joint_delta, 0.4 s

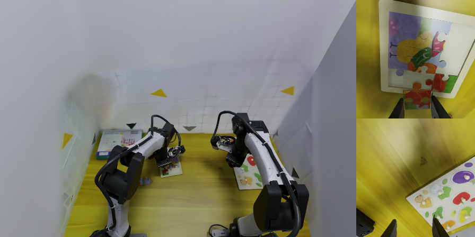R joints -2 88 77 -78 1 -57, 265 -240 164, 2 0 -100, 82 -57 2, 38. L joints -26 115 80 -56 1 45, 328 69 39, -1 0 -100, -94 -33 1, 28. Camera -77 23 903, 62 -4 -78, -5 -100 2

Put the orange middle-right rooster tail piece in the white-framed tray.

L497494484517498601496
